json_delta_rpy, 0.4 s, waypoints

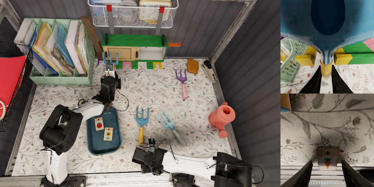R 70 -112 15, 0 -1 -100, 4 -100 1, 68. L 545 91 129, 95 -4 -30, -4 -100 1, 23. Camera 12 -1 908, 46 -7 -89, -4 -100 5

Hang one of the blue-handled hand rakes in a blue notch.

{"right": {"rotation": {"roll": -0.1, "pitch": 0.0, "yaw": 0.0}}, "left": {"position": {"x": 2.8, "y": 1.0, "z": -5.9}, "rotation": {"roll": 0.0, "pitch": 0.3, "yaw": 0.4}, "grip": 0.00}}
